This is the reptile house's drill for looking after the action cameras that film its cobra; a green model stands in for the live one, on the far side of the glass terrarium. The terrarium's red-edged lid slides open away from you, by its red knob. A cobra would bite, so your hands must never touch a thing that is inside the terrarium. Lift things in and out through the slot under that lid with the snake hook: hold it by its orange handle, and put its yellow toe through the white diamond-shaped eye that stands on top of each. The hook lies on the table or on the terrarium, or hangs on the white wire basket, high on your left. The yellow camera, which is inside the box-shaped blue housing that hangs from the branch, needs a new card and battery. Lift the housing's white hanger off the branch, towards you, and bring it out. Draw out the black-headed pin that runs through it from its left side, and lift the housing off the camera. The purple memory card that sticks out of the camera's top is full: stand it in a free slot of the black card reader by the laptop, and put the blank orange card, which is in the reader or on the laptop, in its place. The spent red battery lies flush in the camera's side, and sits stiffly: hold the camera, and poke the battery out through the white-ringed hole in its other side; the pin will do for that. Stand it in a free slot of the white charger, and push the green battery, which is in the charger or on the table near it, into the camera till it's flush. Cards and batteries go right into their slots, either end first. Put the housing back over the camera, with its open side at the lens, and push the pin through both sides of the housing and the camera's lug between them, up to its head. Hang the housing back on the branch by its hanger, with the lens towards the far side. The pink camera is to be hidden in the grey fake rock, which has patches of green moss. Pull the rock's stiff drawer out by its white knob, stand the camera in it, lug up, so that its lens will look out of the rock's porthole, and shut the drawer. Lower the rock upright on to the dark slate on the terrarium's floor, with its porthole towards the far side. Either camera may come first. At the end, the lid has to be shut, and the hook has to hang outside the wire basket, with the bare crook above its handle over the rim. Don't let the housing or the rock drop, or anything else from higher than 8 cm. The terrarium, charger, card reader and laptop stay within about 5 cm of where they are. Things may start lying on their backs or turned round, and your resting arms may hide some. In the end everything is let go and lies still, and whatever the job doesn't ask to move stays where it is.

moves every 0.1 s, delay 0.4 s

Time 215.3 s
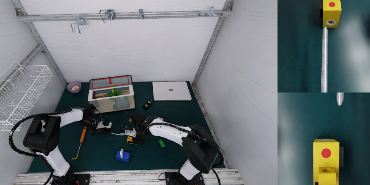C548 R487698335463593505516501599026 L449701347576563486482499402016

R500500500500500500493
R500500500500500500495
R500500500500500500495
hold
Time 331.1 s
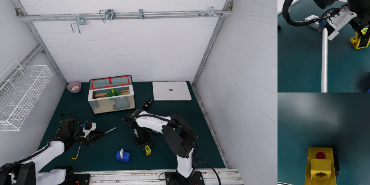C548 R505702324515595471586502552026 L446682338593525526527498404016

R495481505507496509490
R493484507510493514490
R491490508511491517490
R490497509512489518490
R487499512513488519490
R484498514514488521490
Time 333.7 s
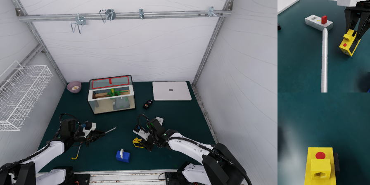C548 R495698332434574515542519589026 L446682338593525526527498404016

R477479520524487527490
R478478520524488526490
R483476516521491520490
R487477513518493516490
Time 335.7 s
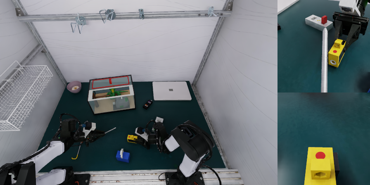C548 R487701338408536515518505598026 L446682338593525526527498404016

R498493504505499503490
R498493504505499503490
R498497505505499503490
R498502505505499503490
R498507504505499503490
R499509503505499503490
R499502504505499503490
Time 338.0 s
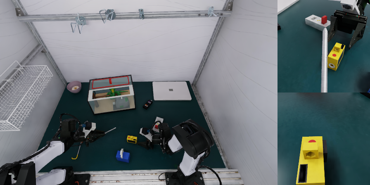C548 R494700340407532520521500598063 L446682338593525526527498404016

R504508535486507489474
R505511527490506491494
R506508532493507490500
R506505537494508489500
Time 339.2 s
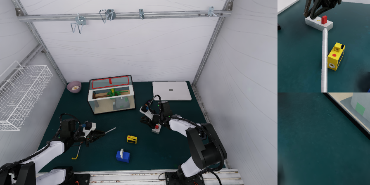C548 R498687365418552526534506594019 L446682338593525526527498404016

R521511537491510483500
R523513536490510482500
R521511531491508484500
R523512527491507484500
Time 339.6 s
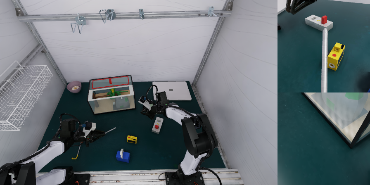C548 R499686379427561531542505591019 L446682338593525526527498404016

R524513521491506485500
R522512519492506486500
R520512516493505488500
R516511510494504491500
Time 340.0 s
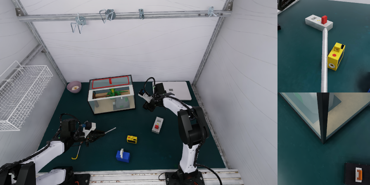C548 R503686393440574532552504586019 L446682338593525526527498404016

R515509509495503492500
R514508508496502493500
R514507511497502493500
R513507511497502493500
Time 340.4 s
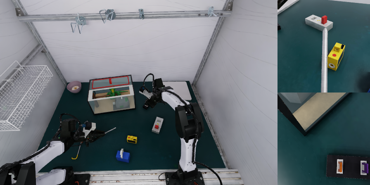C548 R507688399451582530557503582019 L446682338593525526527498404016

R513508511497502493500
R513508510496502493500
R511507508497502495500
R509507506498501496500
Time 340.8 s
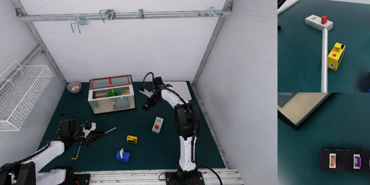C548 R510689401456585529559503581019 L446682338593525526527498404016

R507507503498501498500
R506506504
R506506505
R505505505
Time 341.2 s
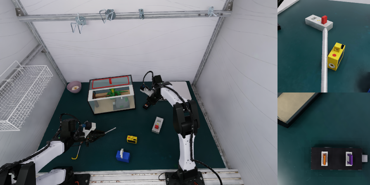C548 R511689403461588527560502580019 L446682338593525526527498404016

R505505505
R505505505
R505505506
R505505506
R505505506
R505505506
R504505506
R501514509
R498523512
R495528514
R494529514
R496520513
R495517511
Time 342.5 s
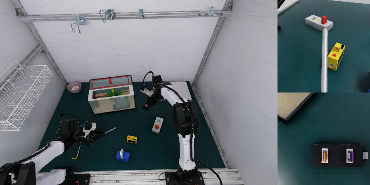C548 R512690402462589526560502580019 L446682338593525526527498404016

R495517510
R495519509
R496518507
R497517507
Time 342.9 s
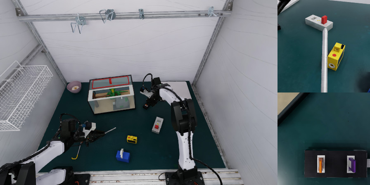C548 R511696405462589526560502580019 L446682338593525526527498404016

R497516506
R497518507
R496519506
R497518506
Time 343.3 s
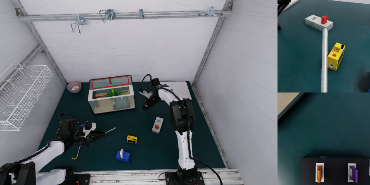C548 R510699406462589527560502580019 L446682338593525526527498404016

R498514505
R499512504
R499510504
R499510504
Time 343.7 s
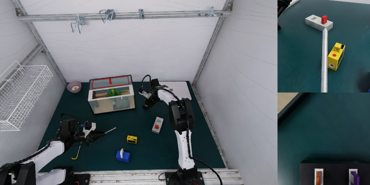C548 R509701407462589527560502580019 L446682338593525526527498404016

R500511503
R500510503
R500511503
R500510503
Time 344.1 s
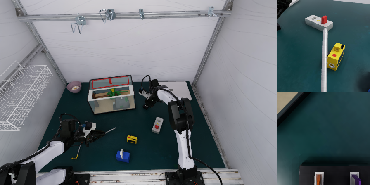C548 R509702407462588527560502580019 L446682338593525526527498404016

R500510503
R500511503
R500511503
R500510503
R500511503
R499514504499502499500
R499517505499502498500
R499519506499502498500
R499518505
R500514505
R500506503
R500500502500500500500
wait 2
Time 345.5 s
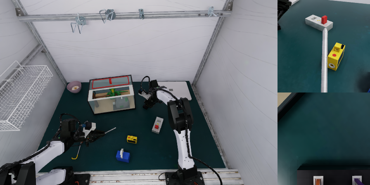C548 R508704408463589527561502579019 L446682338593525526527498404016

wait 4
R500500502
R500501502
R500502501
R500502501
R500502501
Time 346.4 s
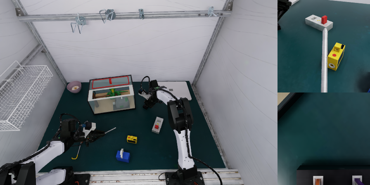C548 R508704408463589527561502579019 L446682338593525526527498404016

R500503500
R501503500
R501503500
R501505500
R501507500
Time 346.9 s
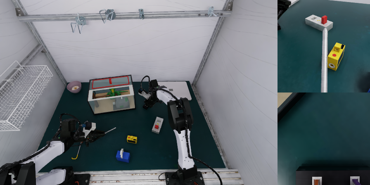C548 R508703408463589527561501579019 L446682338593525526527498404016

R501507500
R501507500
R501505500
R500503500
R500503500
R500502500
R501503500
R500502500
R500502500
R500502500
R501502500
R501502500
R500502500
R500502500
R500502500
R500502500
R500502500
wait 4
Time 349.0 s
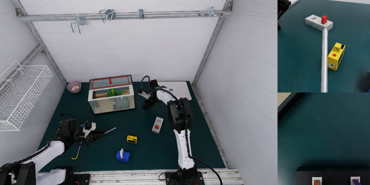C548 R508704408463589527561501579019 L446682338593525526527498404016

R500500500501500501495
R500500500501500500495
R500500500501500500492
R500500500500500500493
R500500500500500500494
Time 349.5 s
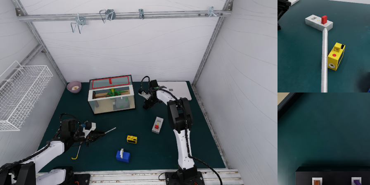C548 R508704408463589527561502579018 L446682338593525526527498404016

R500500500500500500495
hold
hold
hold
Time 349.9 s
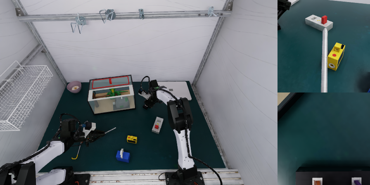C548 R508704408463589527561502579007 L446682338593525526527498404016

hold
R501492501501500500505
R501484501
R501476500
R500469500
R499458498
R499447495
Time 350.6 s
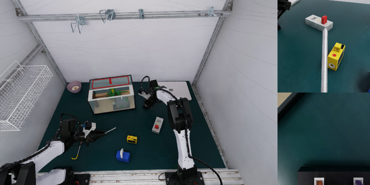C548 R508704408463589526561502579002 L446682338593525526527498404016

R490442479501497500500
R481440464500494500500
R475447453500492500500
R473454452501491500500
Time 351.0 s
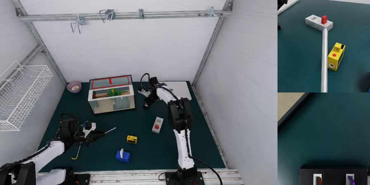C548 R508699409463589526561502579002 L446682338593525526527498404016

R478464453501492500500
R489479463499495500500
R491485463498495499500
R490486460499494500500
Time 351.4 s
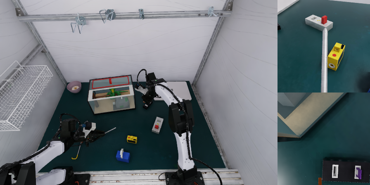C548 R502684402461589524556501583002 L446682338593525526527498404016

R487483453499493500500
R488481461501494500500
R489481462502494501500
R492486459501494501500
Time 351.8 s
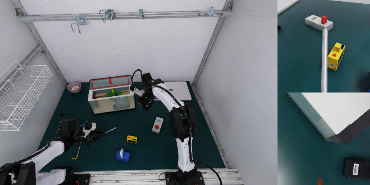C548 R496678392460589521550502587002 L446682338593525526527498404016

R492490452500493500500
R492489464502494501500
R494489464502494502500
R496493462502494502500
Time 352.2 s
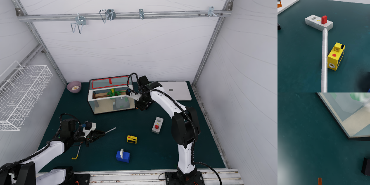C548 R491675380459589518543502590002 L446682338593525526527498404016

R496496459502494501500
R494496457502493502500
R495497457503493503500
R499503457503493502500
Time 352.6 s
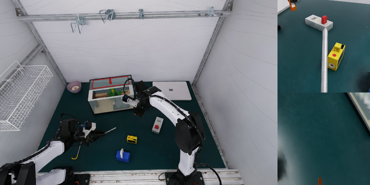C548 R488675368458590513536503593002 L446682338593525526527498404016

R500507457502493502500
R500508462502493503500
R500505474503496503500
R500507481503497503500
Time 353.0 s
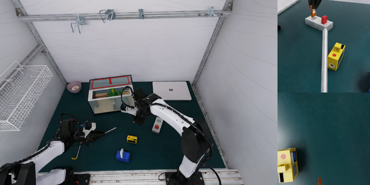C548 R487676354458590509528503596002 L446682338593525526527498404016

R499507485503498503500
R500510486502498503500
R500507488502498503500
R500505493503499503500
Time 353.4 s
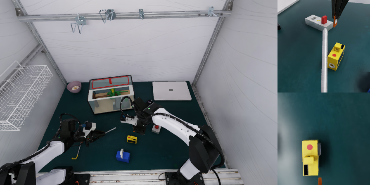C548 R487680343458590506520503598002 L446682338593525526527498404016

R499503496503500503500
R499503497503500503500
R500504497502500503500
R500505497502500503500
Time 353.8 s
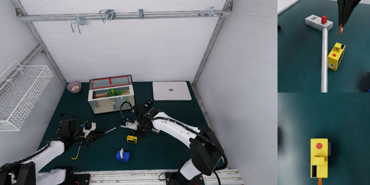C548 R487685339458590505518503598002 L446682338593525526527498404016

R500505497
R500503497
R500500497
R500499497
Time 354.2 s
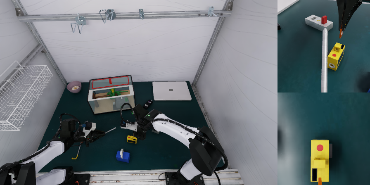C548 R487687339457590505517503598002 L446682338593525526527498404016

R501499496
R502499495
R502499495
R502499495
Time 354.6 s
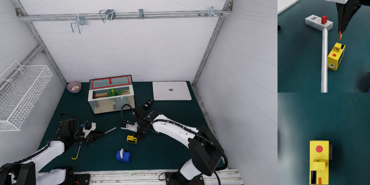C548 R487689339456590506517502598002 L446682338593525526527498404016

R502499495
R502499495
R502499495
R502498495
R502498495
R501497496
R500497497
R500497497
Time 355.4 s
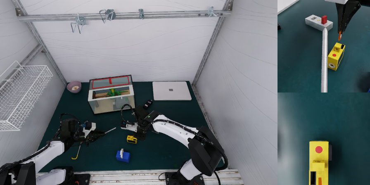C548 R487689339456590506517502598002 L446682338593525526527498404016

R500501495
R500504493501501501500
R500506492
R500502494
R500501498
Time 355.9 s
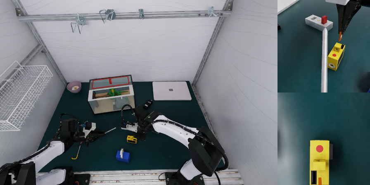C548 R487689339456590506517502598002 L446682338593525526527498404016

R500502499
R500504499
R501505499
R500503499
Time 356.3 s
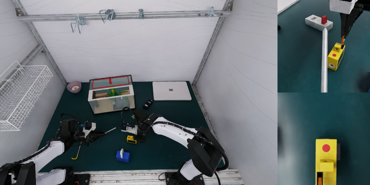C548 R487692337457590505517503598002 L446682338593525526527498404016

hold
hold
hold
R501500498
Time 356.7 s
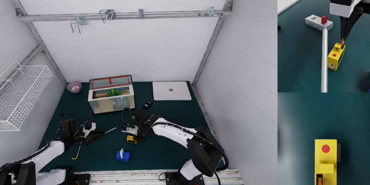C548 R487693337456590506518502598002 L446682338593525526527498404016

R501499498
R501497499
R500497500
R500498500
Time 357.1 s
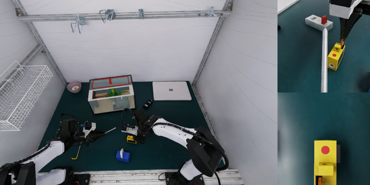C548 R487694337455589507518502598002 L446682338593525526527498404016

hold
hold
hold
R500503500
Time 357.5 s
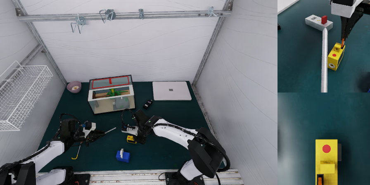C548 R487694336455589507518501598002 L446682338593525526527498404016

R500506500
R500506500
R500508500
R499509501
R499508501
R499507501
R499505501
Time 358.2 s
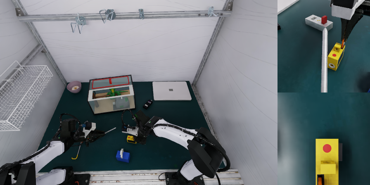C548 R487695336455589508518501598002 L446682338593525526527498404016

R500506500
R500506500
R500506500
R500505500
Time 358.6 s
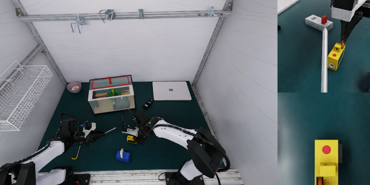C548 R487695336454589508518500598002 L446682338593525526527498404016

R500505500
R500505500
R500505500
R500505500
R500505500
R500504500
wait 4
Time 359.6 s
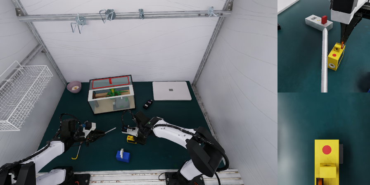C548 R487697336455589508518501598002 L446682338593525526527498404016

R500500500500500500520
R500500500500500500520
R500500500500500500513
hold
hold
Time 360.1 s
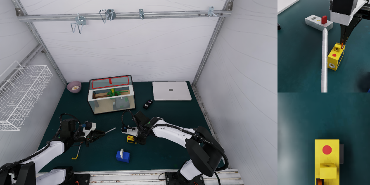C548 R487697336455589507518501598006 L446682338593525526527498404016

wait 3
R500488500
R500477500
R500465499
R500457498501500502500
R503466488502500506500
R506478478502501510500
